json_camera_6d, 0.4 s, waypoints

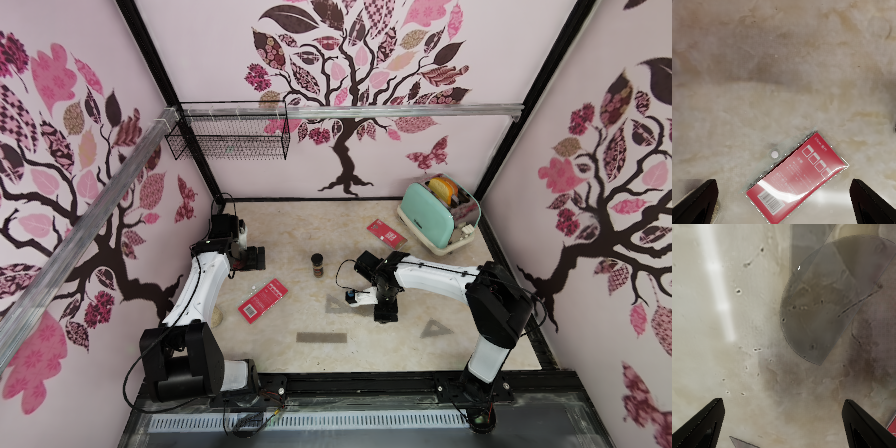R 146 267 854, 2 66 76, 3 -76 65, 81. L -278 118 840, -3 23 97, 100 -8 5, 92. Camera 881, -1 -64 -76
{"right": {"position": [0.146, 0.267, 0.854], "rotation": [-0.999, -0.012, 0.037, 0.033, -0.755, 0.655], "gripper": 0.081}, "left": {"position": [-0.278, 0.118, 0.840], "rotation": [-0.091, -0.970, 0.226, 0.995, -0.081, 0.051], "gripper": 0.092}}

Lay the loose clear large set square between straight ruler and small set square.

{"right": {"position": [-0.020, 0.246, 0.883], "rotation": [-0.847, -0.398, 0.353, 0.532, -0.650, 0.543], "gripper": 0.082}, "left": {"position": [-0.278, 0.118, 0.840], "rotation": [-0.090, -0.970, 0.225, 0.995, -0.081, 0.051], "gripper": 0.092}}
